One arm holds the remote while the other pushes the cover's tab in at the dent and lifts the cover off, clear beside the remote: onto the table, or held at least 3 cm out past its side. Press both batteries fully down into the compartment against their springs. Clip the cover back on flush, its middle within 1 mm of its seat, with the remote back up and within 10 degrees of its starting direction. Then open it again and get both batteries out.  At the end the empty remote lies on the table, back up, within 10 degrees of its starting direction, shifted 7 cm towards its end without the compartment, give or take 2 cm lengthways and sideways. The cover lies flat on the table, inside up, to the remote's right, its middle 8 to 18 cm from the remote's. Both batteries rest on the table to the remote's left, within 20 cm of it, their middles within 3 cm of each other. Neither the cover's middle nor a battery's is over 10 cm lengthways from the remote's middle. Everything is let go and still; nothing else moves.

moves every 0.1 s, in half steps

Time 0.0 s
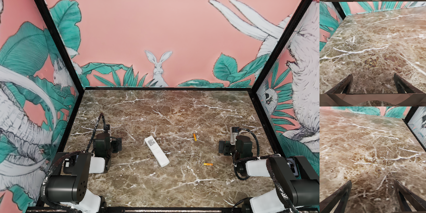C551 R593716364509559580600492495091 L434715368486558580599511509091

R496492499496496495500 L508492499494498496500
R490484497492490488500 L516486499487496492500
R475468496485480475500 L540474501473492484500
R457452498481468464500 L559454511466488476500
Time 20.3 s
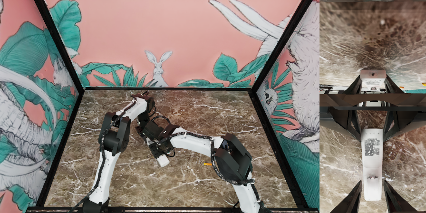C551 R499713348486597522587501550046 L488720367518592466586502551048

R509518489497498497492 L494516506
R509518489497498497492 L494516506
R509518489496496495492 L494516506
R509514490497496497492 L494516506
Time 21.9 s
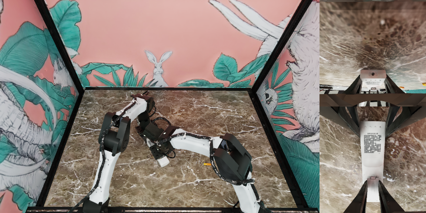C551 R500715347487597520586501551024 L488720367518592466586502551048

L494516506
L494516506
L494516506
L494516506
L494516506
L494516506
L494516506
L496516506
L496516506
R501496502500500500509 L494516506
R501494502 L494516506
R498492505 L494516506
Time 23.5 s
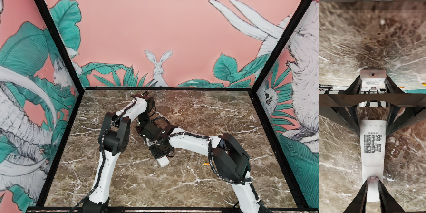C551 R500716347489598518586500551024 L488720367518592466586502551048

R489490517 L494516506
R488490515504500505500 L496516506
R488490515506500506500 L496516506
R488488515506500506500 L494516506
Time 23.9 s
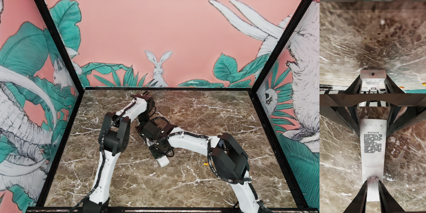C551 R500716347490598517586499551024 L488720367518592466586502551048

R488488515506500506500 L494516506
R489488517506500506500 L494516506
R488490515506500506500 L494516506
R488490515506500506500 L494516506
R488490515506500506500 L494516506
R490490514506500506500 L494516506
R490490514506500506500 L494516506
R490490514504502507500 L496516506
R490490514504502507500 L494516506
R489490512504502507500 L494516506
R489490512504502507500 L496516506
R489490512504502507500 L494516506
R489490512504502505500 L496516506
R489492512504502505500 L496516506
R491492510504502505500 L495516504
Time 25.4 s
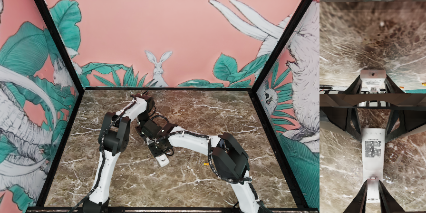C551 R497713351486597521586501551024 L488720368518593467586502551048

L495516504
R516516473493498492500 L495516504
R516516473490498491500 L497516503
R519516475490498491500 L497516503
R519506476490498491505 L497516503
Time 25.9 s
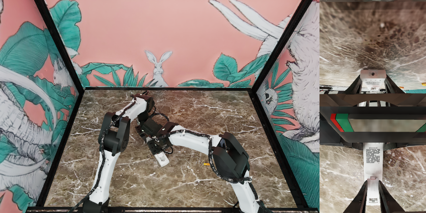C551 R496713352484596523586502551024 L488720368518593467586502551048

R519498476490500491500 L497516503
R517490477493500492500 L497516503
R516482478494500494500 L495516504
R515476476494498496500 L495514504
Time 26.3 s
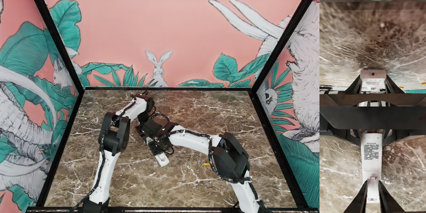C551 R498713351487597521587501550024 L488720368518593467586502551048

R514470474 L497516503
R523472480 L497516503
R535482484492498496500 L497516503
R561496494489498491500 L495516504
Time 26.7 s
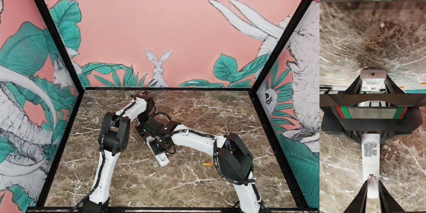C551 R500709350486597522587501550024 L488720368518593467586502551048

R582506504483498489500 L495516504
R592520509482498489500 L497516503
R586528504480496492500 L497516503
R556540491483492493500 L497516503
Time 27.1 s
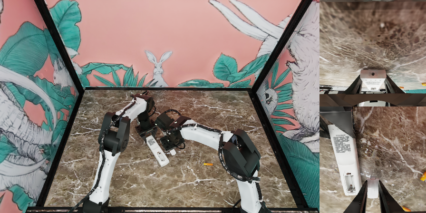C551 R514712355492598517589499546024 L488720368518593467586502551048

R526546485487490498500 L495516504
R504544482490490501500 L495514504
R498544482492492501500 L497514503
R497536486492494501500 L497516503
